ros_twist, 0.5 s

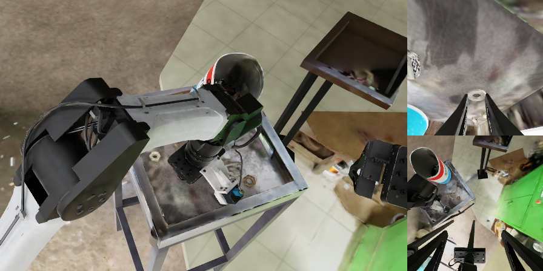R 272 -267 310, 48 2 -87, 1 -100 -2, 95. L 354 -8 14, 7 12 -99, -87 49 -1, 30. Camera -3 -3 694, 56 -2 -83, 23 -96 18

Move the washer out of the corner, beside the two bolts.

right_twist: {linear: {x: 0.000, y: 0.000, z: 0.000}, angular: {x: 0.00, y: 0.00, z: 0.00}}
right_gripper: {position: 0.095}
left_twist: {linear: {x: 0.007, y: 0.031, z: 0.081}, angular: {x: -0.03, y: -0.02, z: -0.02}}
left_gripper: {position: 0.000}
